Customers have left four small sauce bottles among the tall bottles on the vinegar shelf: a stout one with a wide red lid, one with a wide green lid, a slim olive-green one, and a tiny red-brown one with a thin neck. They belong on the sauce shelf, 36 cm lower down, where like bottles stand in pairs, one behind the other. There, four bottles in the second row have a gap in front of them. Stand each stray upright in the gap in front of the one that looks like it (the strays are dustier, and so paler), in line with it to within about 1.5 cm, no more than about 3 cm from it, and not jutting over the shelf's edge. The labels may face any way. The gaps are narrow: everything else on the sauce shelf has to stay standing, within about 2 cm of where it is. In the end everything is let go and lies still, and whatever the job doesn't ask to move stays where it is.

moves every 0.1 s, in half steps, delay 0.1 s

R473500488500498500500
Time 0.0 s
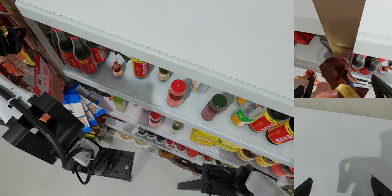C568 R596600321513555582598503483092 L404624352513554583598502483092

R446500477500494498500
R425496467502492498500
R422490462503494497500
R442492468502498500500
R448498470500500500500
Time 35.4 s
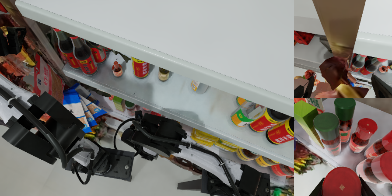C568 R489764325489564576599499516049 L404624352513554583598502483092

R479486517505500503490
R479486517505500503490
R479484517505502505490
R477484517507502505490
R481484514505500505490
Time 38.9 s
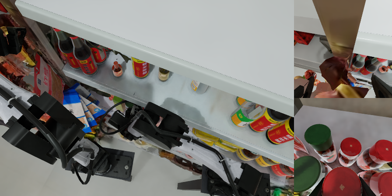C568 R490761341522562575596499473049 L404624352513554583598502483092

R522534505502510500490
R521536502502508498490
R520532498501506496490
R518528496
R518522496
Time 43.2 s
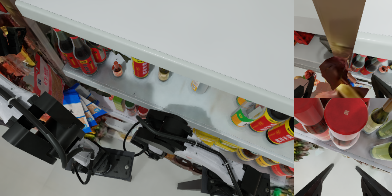C568 R508768310502584554600501495060 L404624352513554583598502483092

R548386420526470490500
R533366446529474494500
R523354464532478497500
R509348484531484501500
R501348496531486503500
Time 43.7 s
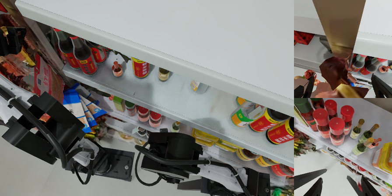C568 R516745297497572570599494511060 L404624352513554583598502483092

R494352511531490503500
R492356518529492502500
R488364529526498498500
R486368538524500499500
R483376555523506501500
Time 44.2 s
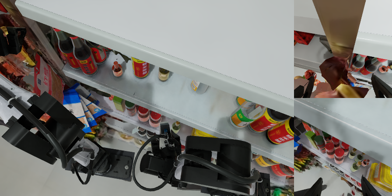C568 R514715302494555584599494511060 L404624352513554583598502483092

R477378571522510505500
R484388585515514505500
R490398592511516502500
R498408601508516500500
R497416605507514503500
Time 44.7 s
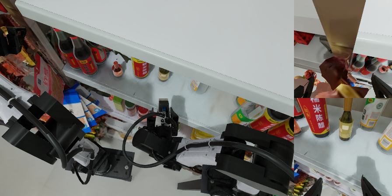C568 R511692320505542591600497495060 L404624352513554583598502483092

R500434592502508502500
R499452570500502500500
R494470548498496498500
R489482535494494499500
R485490524494492499500
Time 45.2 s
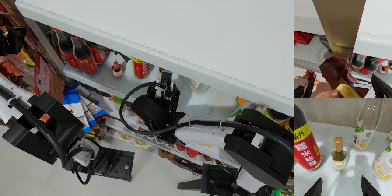C568 R514680338517536592598500482060 L404624352513554583598502483092

R486500519492490500500
R485508518492488500500
R486510519492488500500
R483512516492488500500
R483510516492488500500
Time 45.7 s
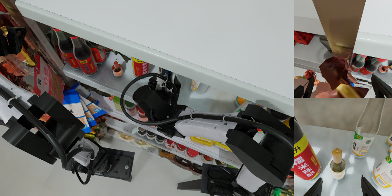C568 R515677342519536591598499480060 L404624352513554583598502483092

R481508516492488502500
R481508516494488501500
R480510511494488501500
R480512504492486502500
R480512500492486502500
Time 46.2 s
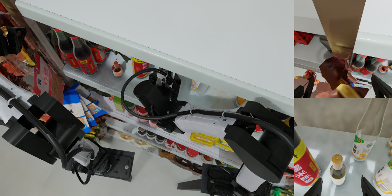C568 R515677346519536591598499479060 L404624352513554583598502483092

R482512500492488502500
R481510498494488501500
R482510500495488503500
R484510500494490501500
R489510498494492501500
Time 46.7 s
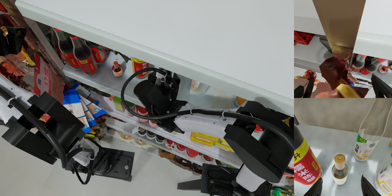C568 R514677346517537591598500482060 L404624352513554583598502483092

R493506497
R498504498
hold
hold
hold
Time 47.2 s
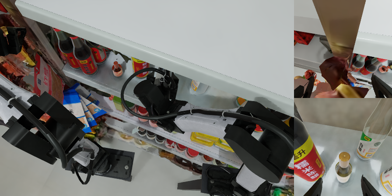C568 R512678346513539591599500486060 L404624352513554583598502483092

hold
R508500517502502500488
R511500530502502500488
R510500537500500498495
R503500530
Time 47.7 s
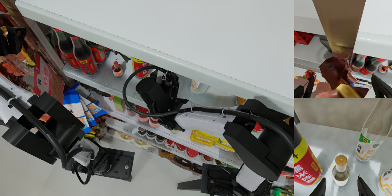C568 R514678348515539591599499484048 L404624352513554583598502483092

R495494526
R493494524
R495496524
R495496522
R496496521
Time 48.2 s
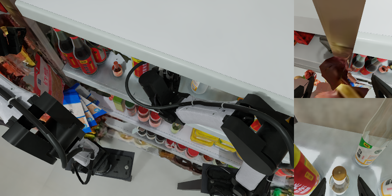C568 R515679353515540590599498484048 L404624352513554583598502483092

R495496522
R494494518
R494496511
R493496508
R493494506
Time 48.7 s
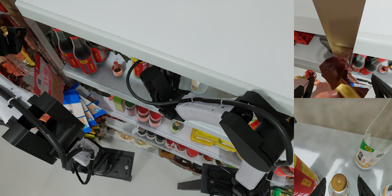C568 R516679356515540590599498485048 L404624352513554583598502483092

R493496506
R495494505
R497496505
hold
hold
hold
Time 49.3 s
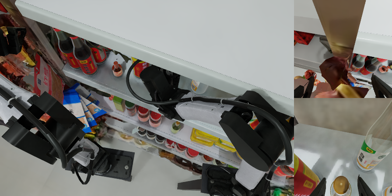C568 R515678356514540591599499485048 L404624352513554583598502483092

hold
R500500500502500502460
R500500500502500502460
R502502498500500498474
R503504497498500498480
R503504497500502498480
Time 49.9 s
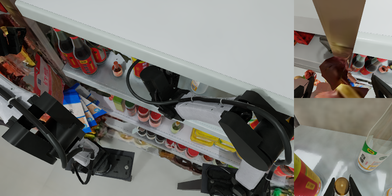C568 R514678357513539591599500485020 L404624352513554583598502483092

R503504497500500498480
R499468488502500502490
R497434476508500507490
R493440448507498505490
R488450429508496507490
R487460423510496506490
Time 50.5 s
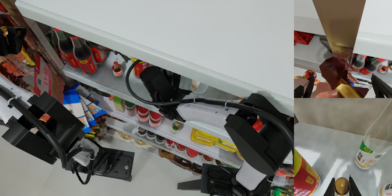C568 R515676353513541590599497487020 L404624352513554583598502483092

R489466421510498508490
R489462421512498510490
R487456421513498512490
R486452419513496513490
R488454417513496513490
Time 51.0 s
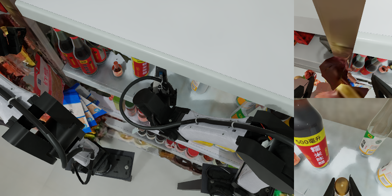C568 R509676337506542591600494496020 L404624352513554583598502483092

R491458420513496513490
R495466421513496513490
R498476418511494514490
R504482423511494514490
R510502434509498512490
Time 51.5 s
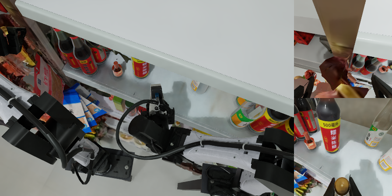C568 R505675320495540591600495507020 L404624352513554583598502483092

R517522445508502508490
R519538449508502507490
R518530461508504507490
R526542468507506505490
R530550471508508507490
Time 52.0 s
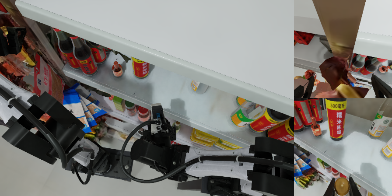C568 R505683309490541591599496512020 L404624352513554583598502483092

R533552472508508507490
R538556475507508505490
R538556477508510507490
R536552480507510505490
R539556481507510505490
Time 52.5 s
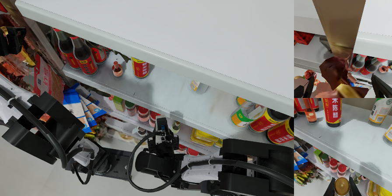C568 R509698304492542590599495512020 L404624352513554583598502483092

R537556484508510508490
R537554484510508506490
R536558488509508504490
R531560493509510504490
R528558496509510502490
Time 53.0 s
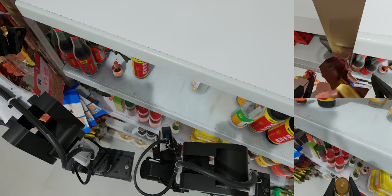C568 R514714301493544590600497509020 L404624352513554583598502483092

R521558502509510502490
R506556507512510508490
R500554510512510508490
R504556518511510506490
R505556523511510504490
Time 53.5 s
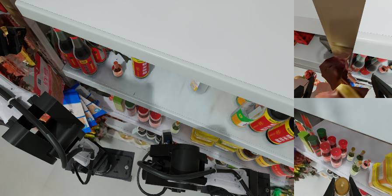C568 R516731301496545589600496506020 L404624352513554583598502483092

R504554526511508502490
R509556531510508498490
R510558537509506496490
R510556537507506494490
R514552538507506492490
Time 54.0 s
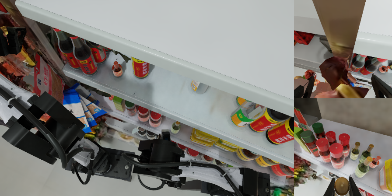C568 R515747306498542591600501502020 L404624352513554583598502483092

R512544536505504495490
R510536535505504495490
R512528528505504493490
R508514519505502495490
R506508517505502497490
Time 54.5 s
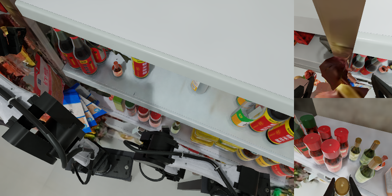C568 R517758313500542591600500500020 L404624352513554583598502483092

R505506515505502497490
R508506517506504499490
R509506514506504499490
R507504513506504499490
R507504513506504499490
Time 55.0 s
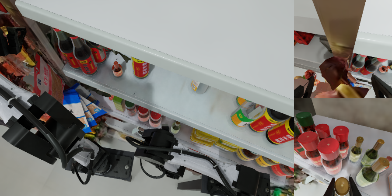C568 R517762316501541591600499499020 L404624352513554583598502483092

R505502513506504501490
R506498511
R508494507
R505490505
R503490503
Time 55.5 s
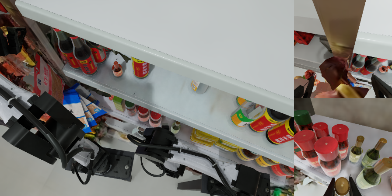C568 R517764317501540591600499499020 L404624352513554583598502483092

R503488503
R505490503
R505490503
R504492501
R504494501
